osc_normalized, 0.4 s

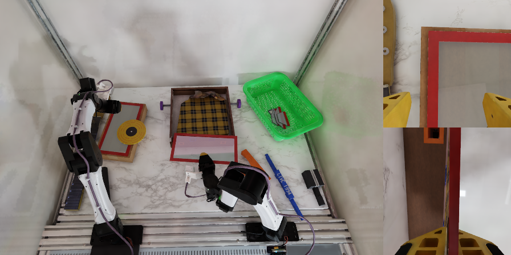R 311 -45 72, 98 19 -10, 9 6 99, 2. L 555 391 119, 51 -13 -85, -15 -99 5, 60. Camera -104 1 986, 52 0 -85, -2 -100 -1

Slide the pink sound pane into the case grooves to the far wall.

[0.000, 0.002, 0.005, 0.000, 0.000, 0.000, 0.99, 0.000, 0.000, 0.000, 0.000, 0.000, 0.000, -0.30]
